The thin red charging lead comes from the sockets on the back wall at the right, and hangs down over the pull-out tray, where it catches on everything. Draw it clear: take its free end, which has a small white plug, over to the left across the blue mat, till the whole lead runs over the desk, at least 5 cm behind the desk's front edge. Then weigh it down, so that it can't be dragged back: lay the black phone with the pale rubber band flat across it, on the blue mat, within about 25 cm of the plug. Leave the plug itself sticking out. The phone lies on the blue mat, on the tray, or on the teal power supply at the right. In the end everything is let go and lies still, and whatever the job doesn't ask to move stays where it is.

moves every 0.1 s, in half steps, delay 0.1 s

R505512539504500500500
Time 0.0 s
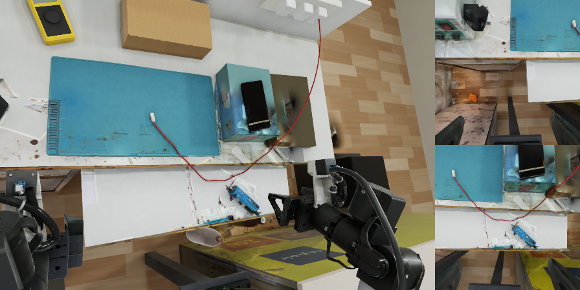C560 R618631255493588547599501513092 L496631241497589545600499508092

R509526577508498501500
R516544620508498503500
R516556636508498505500
R518556644510496505500
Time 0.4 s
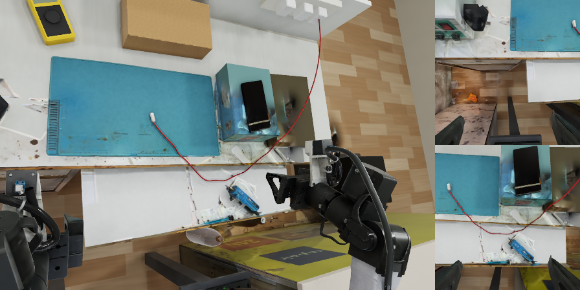C560 R620637274494585552599500513092 L496631241497589545600499508092

R518552642512496505500
R518548642514494505500
R519536648518494504500
R517526630518494504500
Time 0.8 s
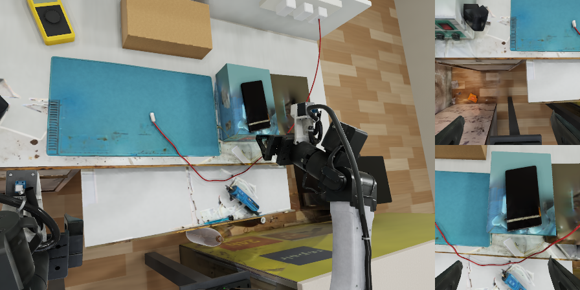C560 R623650298491583555599501514092 L496631241497589545600499508092

R514522612516496503500
R512526589514496503500
R513530581514496501500
R511534563510498501500
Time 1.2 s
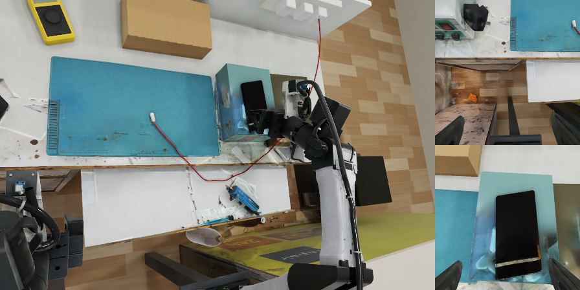C560 R625659314490580559599501515092 L496631241497589545600499508092

R511534553508498501500
R509512535508498501500
R506496523508498501500
R507484515508498501500
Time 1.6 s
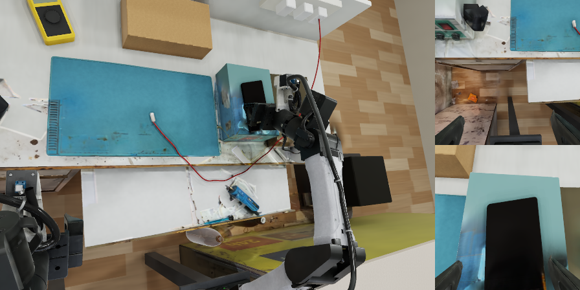C560 R625665318490580559599501515092 L496631241497589545600499508092

R507484513508498501500
R505484512506498503500
R505484512506498503500
R505486510
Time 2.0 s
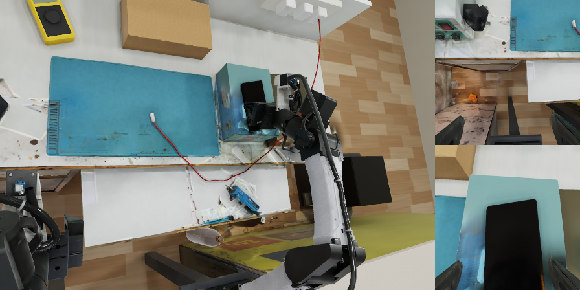C560 R626665319490579560599501516092 L496631241497589545600499508092

R503488508
R501494506
R500496504
hold
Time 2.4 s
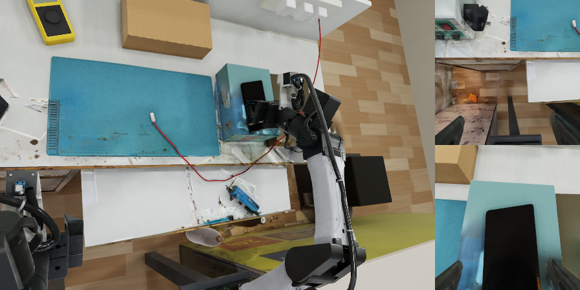C560 R626663320489578562599501516092 L496631241497589545600499508092

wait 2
R504506500
R506510501
R508516501500498500500
R508522499
R504532496
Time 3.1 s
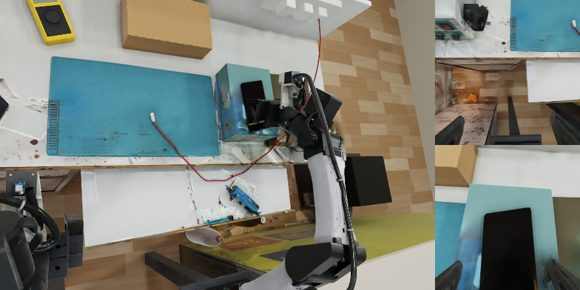C560 R627663321489577563599501517092 L496631241497589545600499508092

R501538492
R497546488494498499500
R497552484490498501500
R497550484490500501500
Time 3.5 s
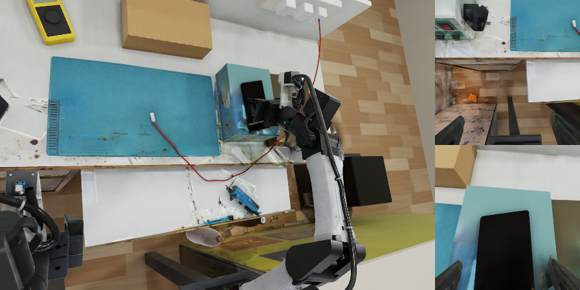C560 R628665322489576564598500518092 L496631241497589545600499508092

R497548486492500501500
R497546486492500501500
R497540484492500501500
R499532484492500501500
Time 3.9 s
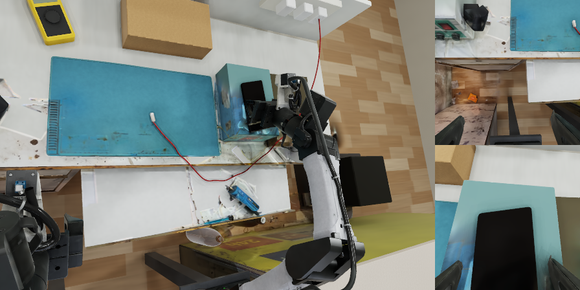C560 R628668322488576564598500518092 L496631241497589545600499508092

R497530484492500501500
R497528484492500501500
R497528486492500501500
R499520488494500501500
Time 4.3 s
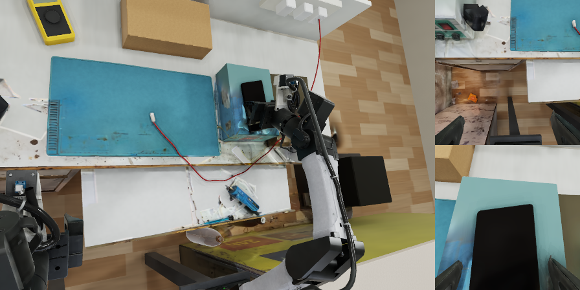C560 R627670321488577563598501518092 L496631241497589545600499508092

R499512492
R499506494
R500502498
hold
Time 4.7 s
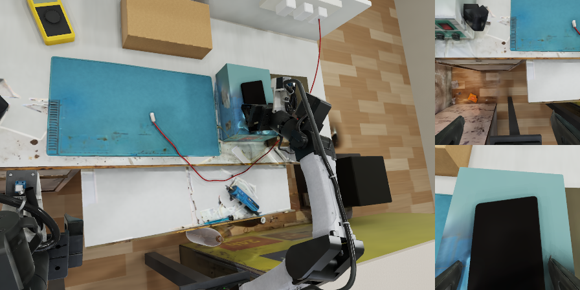C560 R627672321488578562598501518092 L496631241497589545600499508092

hold
R500498500500500500460
R500498500500500500460
R500498500500500500460
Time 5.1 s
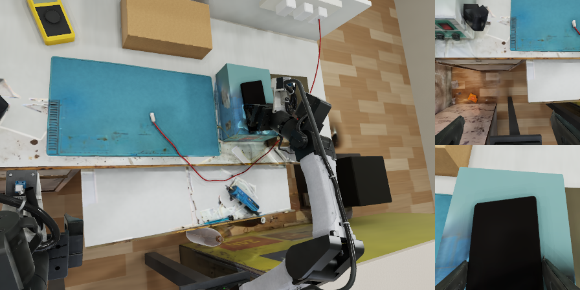C560 R627672320488578562598501518078 L496631241497589545600499508092

R500498500500500500460
R500498500500500500460
R497462486 L524518524506496501494
R496426474 L546538548512494503494
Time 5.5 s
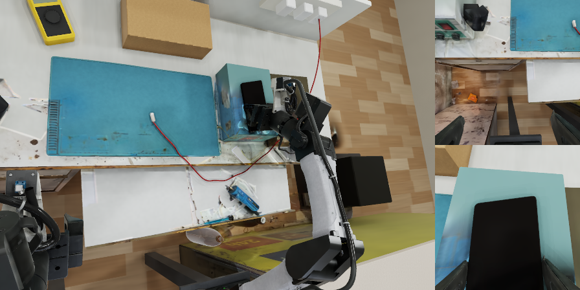C560 R627672320488578561598501518078 L497632242497589546600499508089

R492398431502498498490 L572558571516488503489
R489376401510496499490 L580564577520480504492
R487372374516494497490 L581568581522474504488
R484378362520492498490 L577570581522470504491
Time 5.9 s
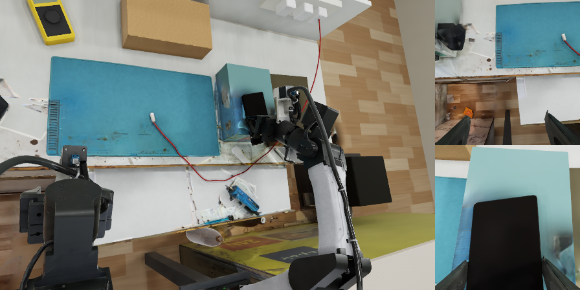C560 R626663304487582556598503518078 L513643257496582557600501506074

R480398356516490497490 L573576583520468504487
R479416354512488499490 L571582586520468504491
R478424356512488499490 L571584586520468506486
R478426356514488499490 L571580586520470506490
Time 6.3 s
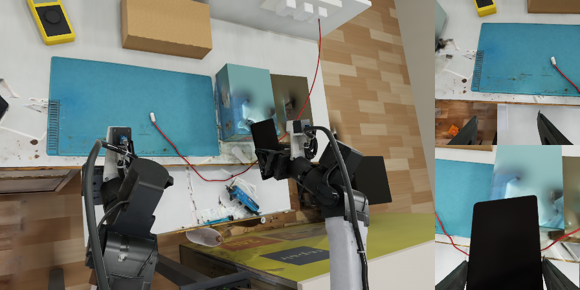C560 R623652279485581556598503522078 L529656274490574567599500515057

R478428360514486499490 L567578584517472508488
R478430364514486499490 L563574582517474508492
R479442394514486499490 L561562580518478506493
R481454420512488497490 L563542584522480504500
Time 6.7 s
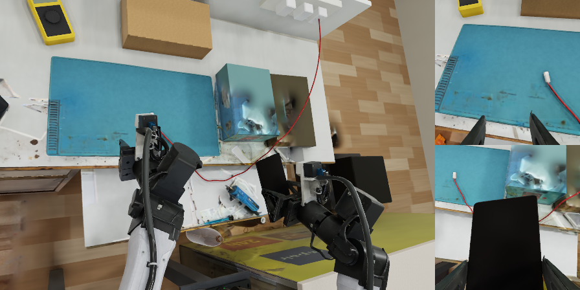C560 R621643255482580557597503526078 L542673287481570569597504523043

R485472461510490499490 L563532584520484502495
R489482483508492499490 L565534584516488499500
R494486495508496501490 L556530571512490499500
R494488495508496501490 L547522558510492499500
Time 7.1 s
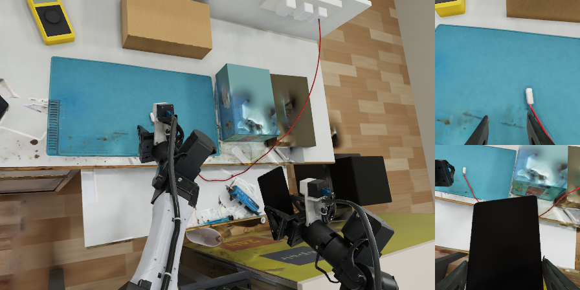C560 R620641250481579558596502529078 L552683299477566572596504528039

R494488495506498501490 L531502539510494499500
R492486495506498501490 L518488524510496499500
R494486497506498501490 L509482515508496499500
R494488497 L509482515508496499500
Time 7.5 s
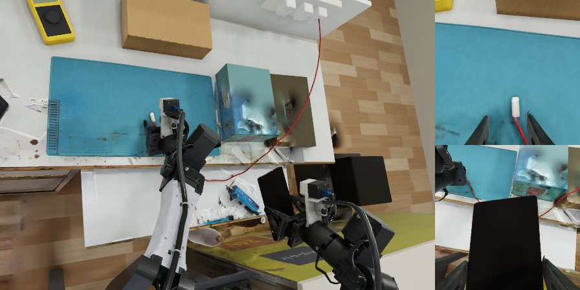C560 R620640250480578559596502529078 L555685302476565572596504529039

R496494500 L509482513508496497500
R498496502 L507486511506496499500
L505492506
L505494506
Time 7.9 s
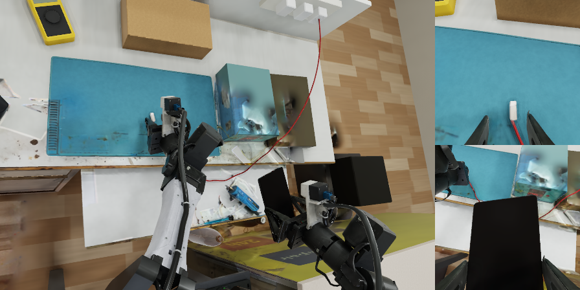C560 R619639250480578559595502530078 L556683304475564573595502530039

hold
hold
hold
hold
